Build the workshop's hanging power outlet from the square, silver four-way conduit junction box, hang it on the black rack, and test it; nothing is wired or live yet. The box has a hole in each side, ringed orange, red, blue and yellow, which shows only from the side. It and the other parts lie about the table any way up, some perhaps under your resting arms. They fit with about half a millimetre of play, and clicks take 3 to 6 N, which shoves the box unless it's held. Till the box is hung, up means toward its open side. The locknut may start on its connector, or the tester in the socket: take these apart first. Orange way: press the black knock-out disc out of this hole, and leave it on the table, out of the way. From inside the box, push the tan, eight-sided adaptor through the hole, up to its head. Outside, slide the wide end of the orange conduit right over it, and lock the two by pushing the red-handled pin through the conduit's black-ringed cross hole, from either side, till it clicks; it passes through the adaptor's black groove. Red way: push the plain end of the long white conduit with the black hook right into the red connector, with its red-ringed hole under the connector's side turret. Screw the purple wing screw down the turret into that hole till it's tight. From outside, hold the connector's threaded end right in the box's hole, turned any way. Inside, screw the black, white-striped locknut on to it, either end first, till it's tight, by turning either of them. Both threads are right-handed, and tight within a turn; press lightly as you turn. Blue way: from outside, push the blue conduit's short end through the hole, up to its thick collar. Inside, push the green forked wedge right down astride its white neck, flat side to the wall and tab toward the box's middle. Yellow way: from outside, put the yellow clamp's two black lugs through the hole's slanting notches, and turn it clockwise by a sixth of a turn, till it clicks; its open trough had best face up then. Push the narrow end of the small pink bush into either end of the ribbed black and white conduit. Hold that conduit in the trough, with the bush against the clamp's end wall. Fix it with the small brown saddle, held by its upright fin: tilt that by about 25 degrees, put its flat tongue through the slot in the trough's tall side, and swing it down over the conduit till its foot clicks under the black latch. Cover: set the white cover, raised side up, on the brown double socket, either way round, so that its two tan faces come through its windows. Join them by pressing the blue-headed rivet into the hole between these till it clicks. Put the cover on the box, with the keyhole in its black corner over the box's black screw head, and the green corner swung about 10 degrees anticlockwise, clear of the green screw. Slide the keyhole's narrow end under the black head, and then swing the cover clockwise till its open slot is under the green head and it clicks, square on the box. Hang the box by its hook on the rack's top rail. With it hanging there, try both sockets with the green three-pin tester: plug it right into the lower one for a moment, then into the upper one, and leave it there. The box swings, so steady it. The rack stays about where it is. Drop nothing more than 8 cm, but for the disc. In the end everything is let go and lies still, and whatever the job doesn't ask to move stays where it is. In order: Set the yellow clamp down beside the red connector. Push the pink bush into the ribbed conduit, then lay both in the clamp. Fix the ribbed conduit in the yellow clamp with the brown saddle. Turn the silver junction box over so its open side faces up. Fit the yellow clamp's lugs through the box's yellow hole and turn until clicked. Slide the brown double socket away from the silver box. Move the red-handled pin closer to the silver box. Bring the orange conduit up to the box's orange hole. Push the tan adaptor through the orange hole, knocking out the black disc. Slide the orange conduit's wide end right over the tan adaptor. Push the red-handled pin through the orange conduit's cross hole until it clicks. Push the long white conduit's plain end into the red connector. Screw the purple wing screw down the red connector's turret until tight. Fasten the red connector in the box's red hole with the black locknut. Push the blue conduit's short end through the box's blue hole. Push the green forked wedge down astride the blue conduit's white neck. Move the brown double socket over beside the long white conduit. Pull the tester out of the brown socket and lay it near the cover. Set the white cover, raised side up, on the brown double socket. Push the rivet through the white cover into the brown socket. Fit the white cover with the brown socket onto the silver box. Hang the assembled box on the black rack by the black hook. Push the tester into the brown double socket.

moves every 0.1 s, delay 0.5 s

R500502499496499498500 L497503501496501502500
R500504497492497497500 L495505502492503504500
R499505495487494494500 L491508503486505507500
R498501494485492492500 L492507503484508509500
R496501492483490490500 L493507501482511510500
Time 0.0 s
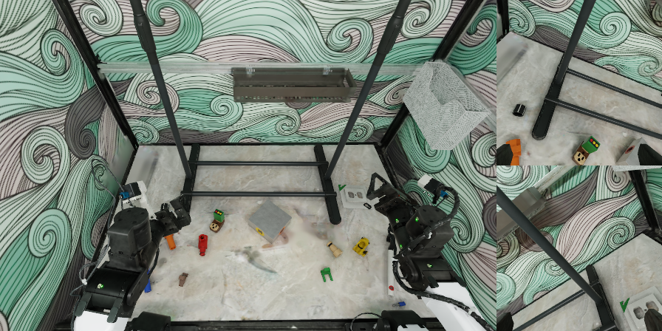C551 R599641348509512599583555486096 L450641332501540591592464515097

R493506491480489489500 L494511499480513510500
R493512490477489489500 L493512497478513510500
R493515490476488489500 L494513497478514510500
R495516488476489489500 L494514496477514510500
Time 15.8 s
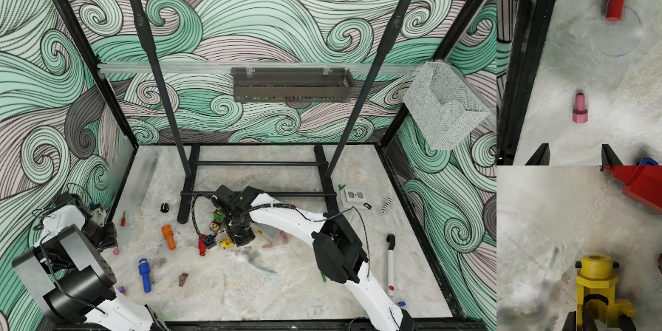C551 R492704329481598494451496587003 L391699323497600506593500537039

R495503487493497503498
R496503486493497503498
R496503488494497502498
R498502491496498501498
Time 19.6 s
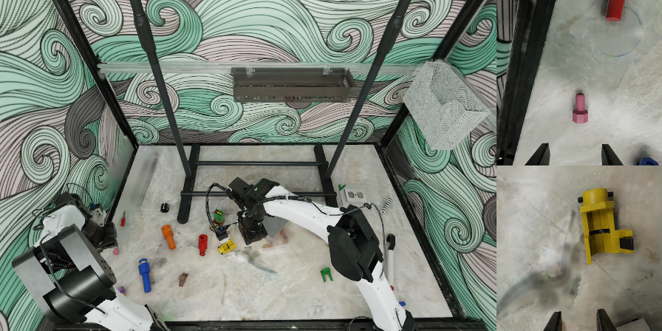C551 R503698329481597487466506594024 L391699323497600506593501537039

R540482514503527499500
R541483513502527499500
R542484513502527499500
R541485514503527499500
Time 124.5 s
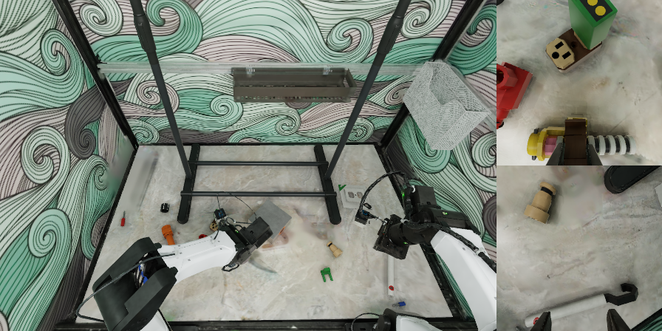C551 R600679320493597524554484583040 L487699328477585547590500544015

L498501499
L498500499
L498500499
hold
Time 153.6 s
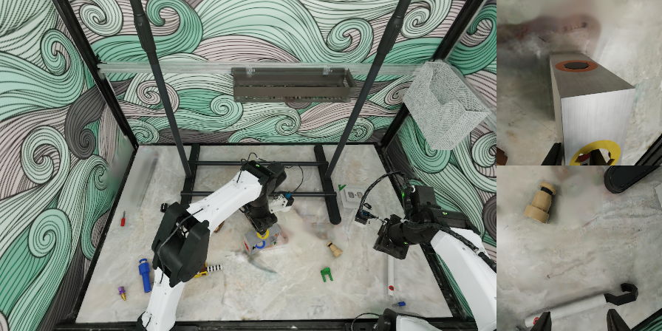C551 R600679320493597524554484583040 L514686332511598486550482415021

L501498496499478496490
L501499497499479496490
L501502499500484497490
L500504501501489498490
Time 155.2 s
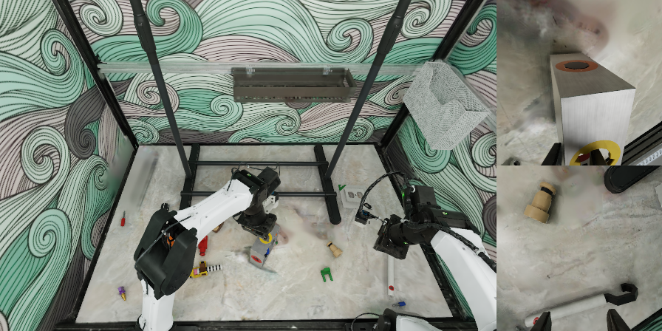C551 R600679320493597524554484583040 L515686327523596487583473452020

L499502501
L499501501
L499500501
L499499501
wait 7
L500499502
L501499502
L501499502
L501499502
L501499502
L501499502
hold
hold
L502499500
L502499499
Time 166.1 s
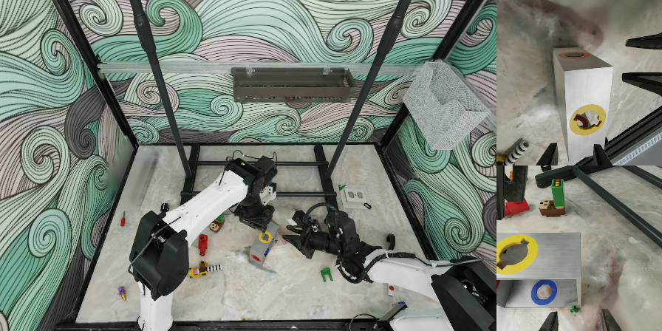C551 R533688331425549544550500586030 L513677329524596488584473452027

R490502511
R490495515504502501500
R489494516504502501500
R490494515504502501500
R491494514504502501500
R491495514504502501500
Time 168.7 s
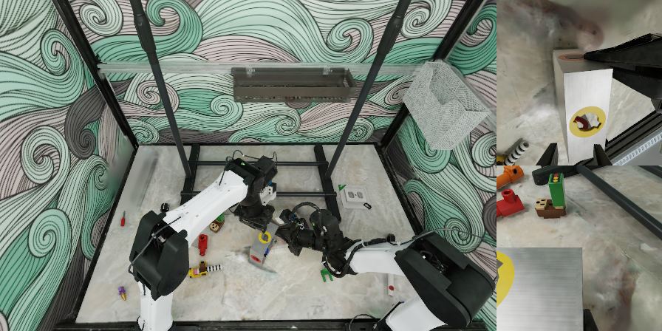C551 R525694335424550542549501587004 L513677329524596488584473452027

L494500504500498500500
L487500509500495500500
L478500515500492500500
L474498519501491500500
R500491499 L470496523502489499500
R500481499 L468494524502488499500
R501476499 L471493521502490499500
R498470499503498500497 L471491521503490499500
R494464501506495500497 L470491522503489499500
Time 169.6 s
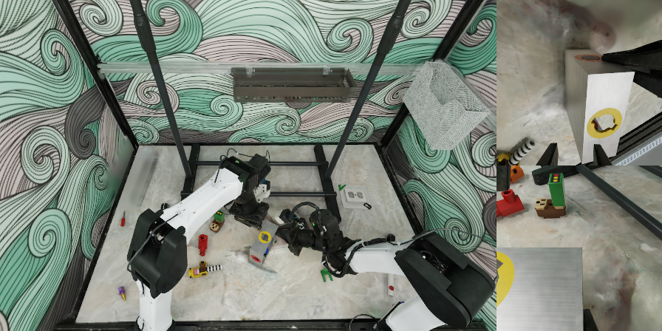C551 R525694335424550542549501587004 L508678332523596488587474458027

R492462503507494501497 L474491519503490499500
R489462502509491498497 L476491518503491499500
R489465500511487494497 L481491517503493499500
R488467497512484491497 L489491512503495499500
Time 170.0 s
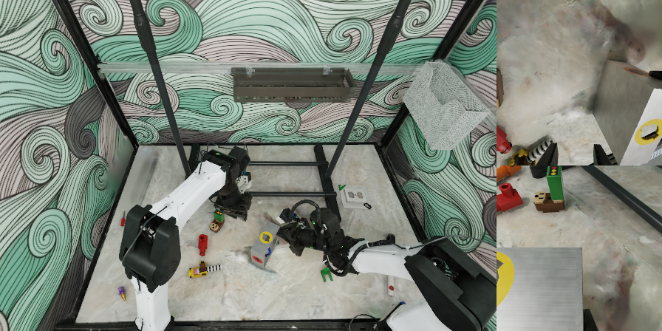C551 R527694334427555541551502586004 L497679340524596491592474471027

R488469495513482488497 L496490509503498499500
R489471494513481487497 L501491505
R489474493512481486497 L502491504
R491476493512481486497 L502492503
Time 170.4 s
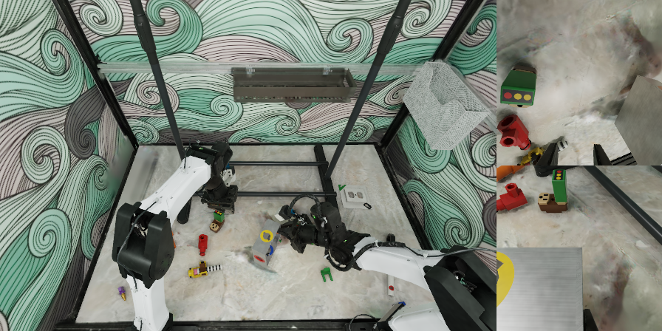C551 R527688334429559539547497588004 L487679346525597493595474481027

R491479493512481486497 L502493503
R492483493512481485497 L502494502
R492486494511481485497 L501496500
R492490495510481484497 L501498499
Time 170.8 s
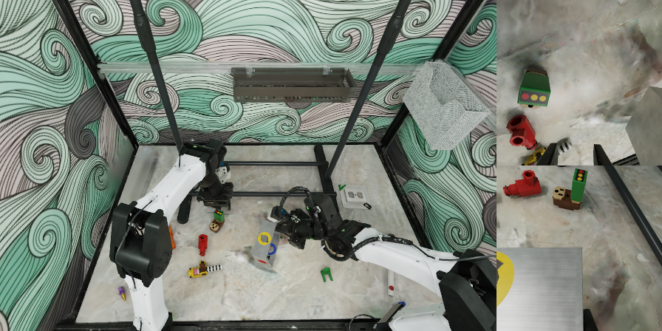C551 R525683333433567533530484594004 L485679348526597495595474484027

R492494495509481483497 L500498499
R493496495509481483497
R493497494509481483497
R494498495510482483497
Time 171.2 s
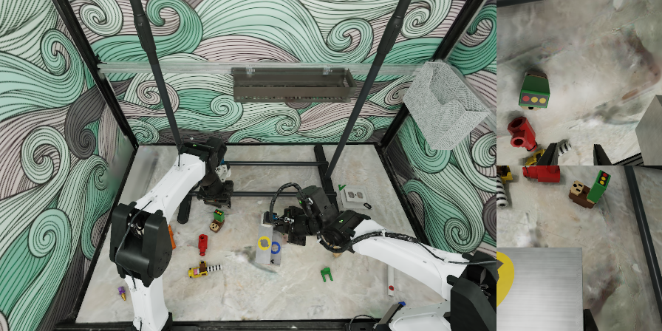C551 R523678330440575528509471595004 L485677349526596497595474484027

R493498495510482483497
R494500496510482483497
R494500497509482483497
R495502497509483483497
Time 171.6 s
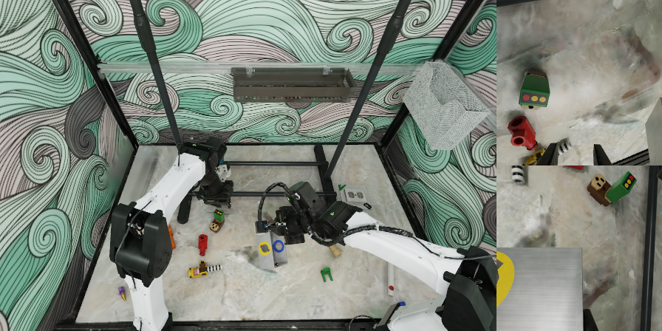C551 R521677329450583525486464592004 L485677348526596497595474484027

R495504497509483483497
R495506497510483483497
R496507497510483482497
R496508498510483482497
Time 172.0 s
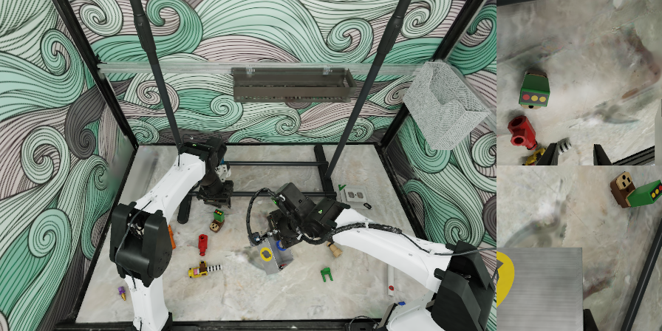C551 R519677326460588524465461585004 L485677348526596496595474484027

R496508499510483481497
R496509500510483481497
R497510500510483481497
R499512500510483480497
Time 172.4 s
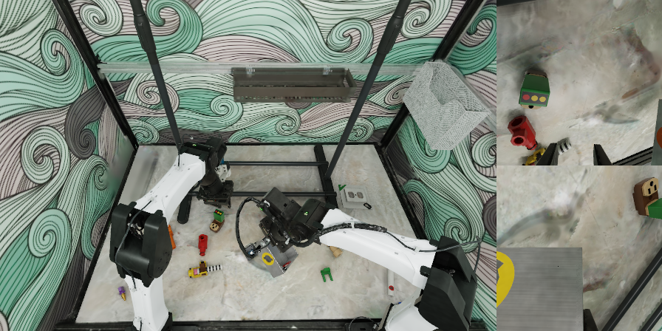C551 R518680324474593526442463573004 L485677348526596496595474484027

R499513499510483480497
R499515500510483479497
R499516500511482479497
R500517501511482479497
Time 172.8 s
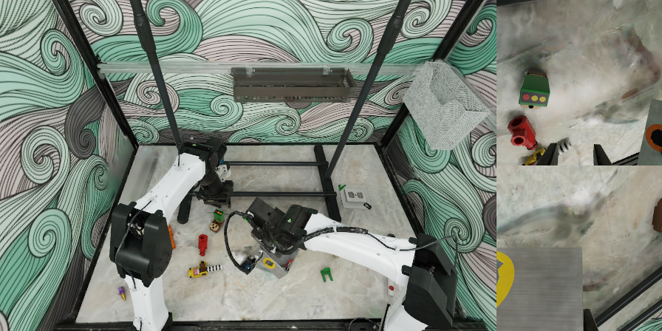C551 R515683322485594530425469558004 L485677348526596496595474484026

R500518502511482479497
R501520504510486483497
R501520506508490487497
R503517506507494491497
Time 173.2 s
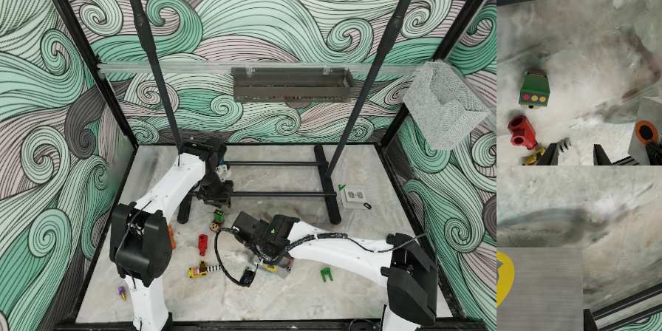C551 R514689320496593536411480542004 L485677348526596496595474484026

R506516505506495492497
R508516503505496492497
R508512503504497492497
R507512503503498493497
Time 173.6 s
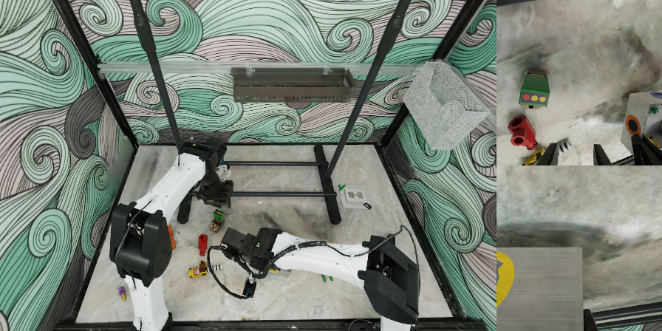C551 R512695319504590542404492526004 L485677348526596496595474484026

R508512503503498493497
R508512503503498494497
R509514502503498494497
R510512502503498494497
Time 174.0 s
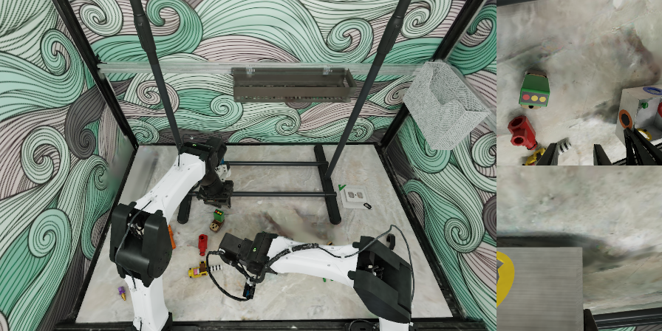C551 R511699319505589546403494522004 L485677348526596496595474484026

R509511501502499494497
R509510501501499494497
R508509500501499494497
R508509500501499494497
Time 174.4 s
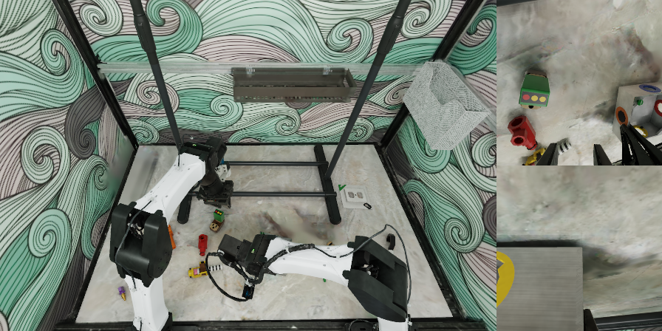C551 R511701320505589546403494522004 L485677348526596496595474484026

R508509500501499494497
R508508500500499495497
R507506499500500497497
R506505499
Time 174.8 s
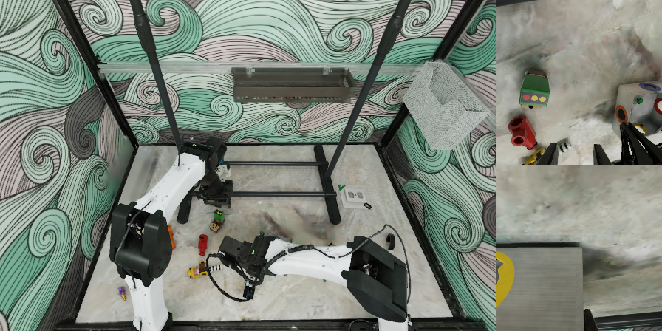C551 R511702320506588548402495521004 L485677348526596496595474484026

R505504499
R503502500
R503502499
R503502499
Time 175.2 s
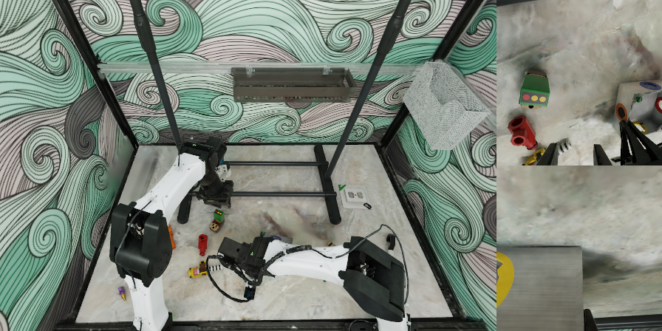C551 R511703320507587549402497520004 L485677348526596496595474484026

R503502499
R503502500
R503502499499500499523
R502502499499500499523
R501502499499500499516
R497498500
R496497500
R495496501
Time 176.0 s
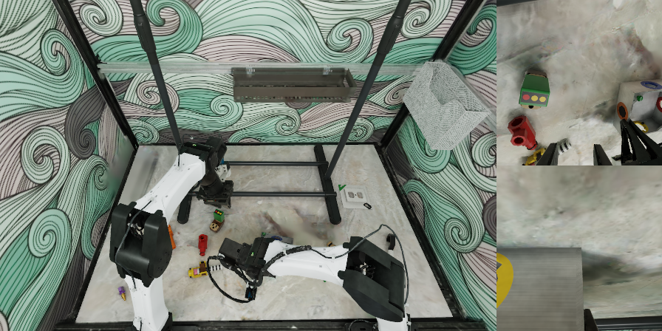C551 R512703320508587549402498520006 L485677348526596496595474484026

R495496501
R495496501
R496497500
R497498500
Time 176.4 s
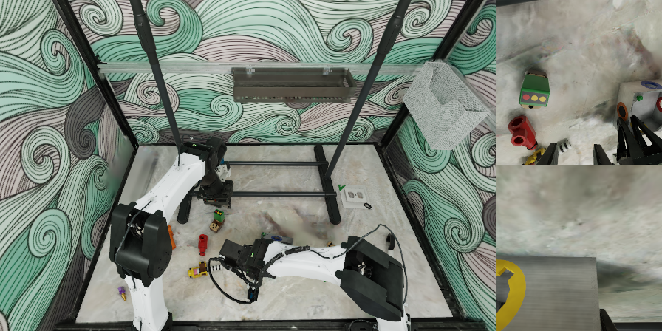C551 R514705320511587548402501520025 L485677348526596497595474484026

R498493496
R497487493
R497477487
R496468482
R497463480499501503500 L496505489500497502500
R500459482499503505500 L491509477500494504500
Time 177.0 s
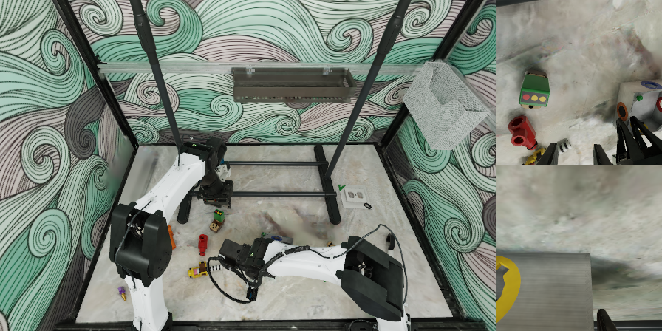C551 R513704320510587549402500520025 L485677348526596497595474484026

R505468491497507507500 L485515465499490507507
R508479497495509508500 L484518462499488508507
R509488500494510509500 L485521465499487508500
R509491503494511511500 L484523466499486509505
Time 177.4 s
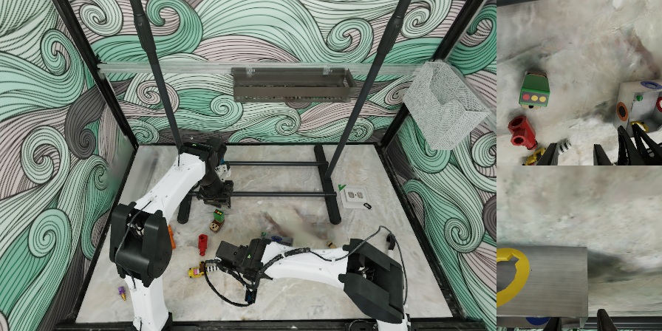C551 R512700317511587548402502520025 L485677348526596497595474484026

R509491503493512513500 L482523466500485509505
R508491501493511513500 L482522466500485509500
R507493501493512514500 L481522465500485509500
R505494501493512515500 L481522466500484509500
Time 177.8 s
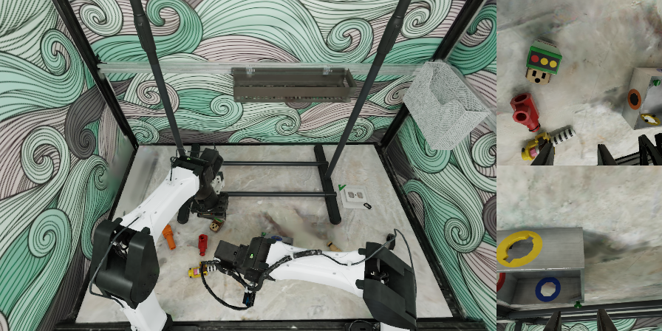C551 R512693314509589546403497525025 L480679337521598498597479490033

R505495501493512515500 L481523465499485510500
R505494502492513517500 L482521468499485509500
R505494503491515519500 L483520470499486509500
R505494503490516520500 L488516480499489507500
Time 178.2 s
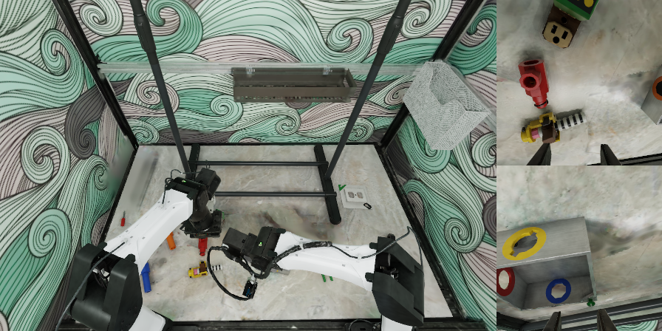C551 R515691317506592539407491536025 L475684325513599500599487502037

R504494504490517521500 L492512489498493505500
R503495503490517521500 L495509496498495504500
R502495503490517522500 L496509496498497503500
R501495503490517522500 L496509496497497503500
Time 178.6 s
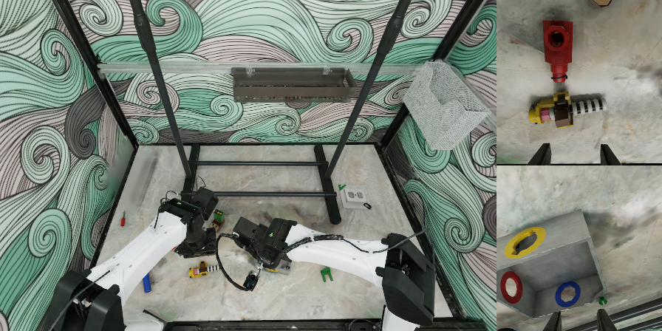C551 R518691319501595532414484549025 L470688313506600502599494514037

R500495504490517523500 L497509495497498503500
R499495504490517523495 L497509495497498503500
R499494504490517523495 L498508496497499502500
R499494504491517523500 L499505498
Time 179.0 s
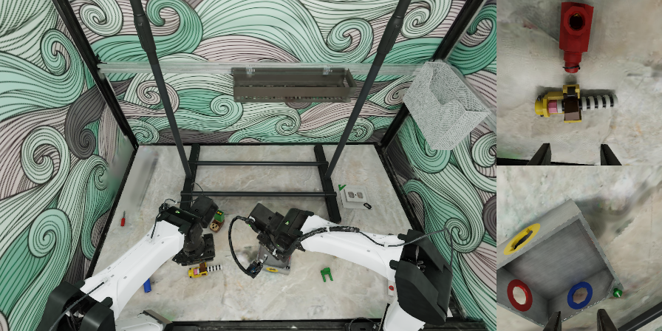C551 R522692321492597523428478566025 L468689311503600503598496519037

R498493505491517524500
R498494505491517524500
R497493507492517524500
R497493507492516524500
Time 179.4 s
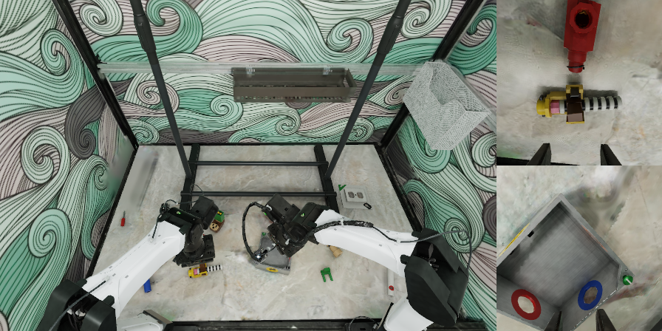C551 R526693324480597516446476580022 L468691310501600502598498521037

R497492507492516524500
R497492508492516524500
R496492508493516524500
R496492508493516524500
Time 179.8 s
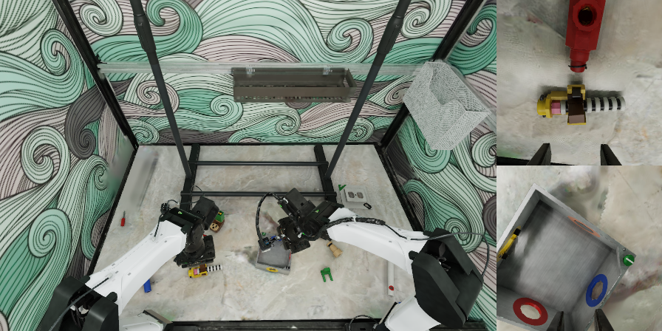C551 R530694326467594511467477592021 L468691310501600501598499522037

R496491508494515523500
R494488508497511520500
R493487507498509518500
R493487507499508517500
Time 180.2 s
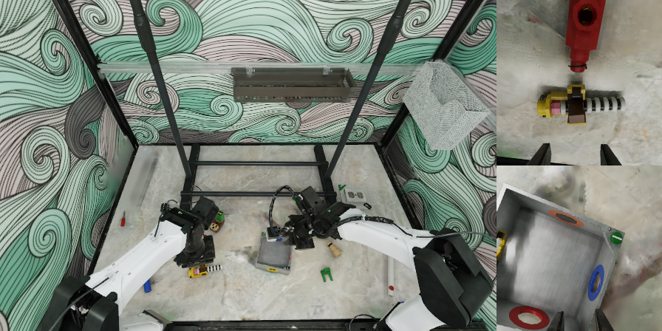C551 R533696328455589509489484598021 L468692310501600501598499522037

R495488506498508517500
R497490506498508516500
R496490506499508516500
R495490504500505513500
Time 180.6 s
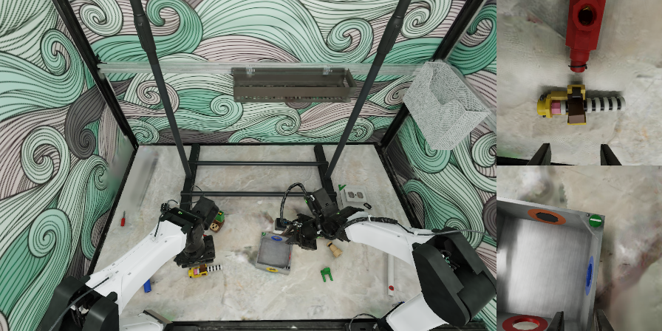C551 R535698330444582510507492599021 L468692310501600501598499522037

R493489503501502510500
R493488502503500508500
R493489501503500507500
R494490501503499506500
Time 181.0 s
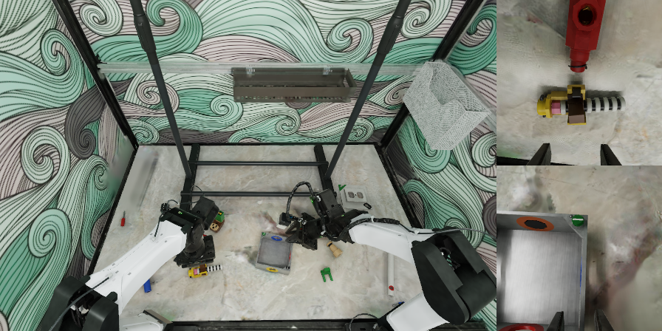C551 R536699332438577513517498598021 L468692310501600501598499522037

R495490500503499506500
R496491500502499505500
R497492500502499504500
R498495501
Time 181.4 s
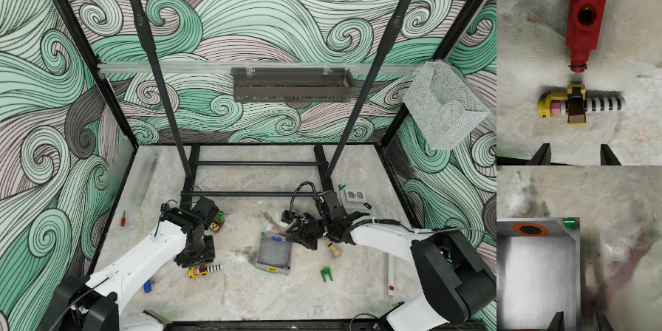C551 R536699333435574514521500598021 L468692310501600501598499522037

hold
hold
hold
hold
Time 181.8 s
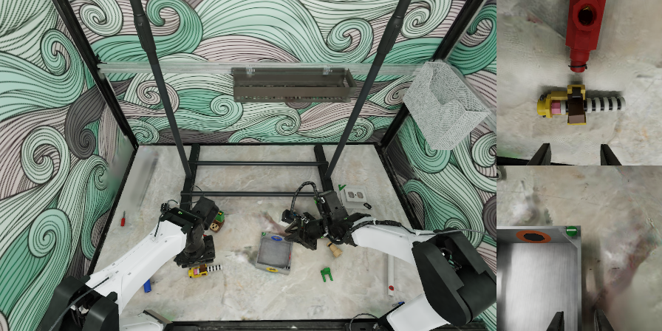C551 R535697333432571515521500598021 L468692310501600501598499522037

hold
hold
hold
hold
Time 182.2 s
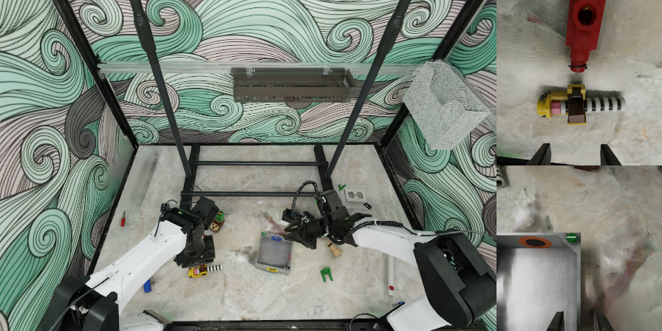C551 R534696333430570515520499598021 L468692310501600501598499522037

R494508500 L500507500500499500500
R488513500 L500513500500498501500
R486516501499499499500 L500516500
R485519501 L501516503502498500500
R488518503 L502513505503498500500
R489514506 L503512506504498500500
R490511507 L503510506503498500500
R493509506 L503509506503498500500
R495506506 L502509505503499500500
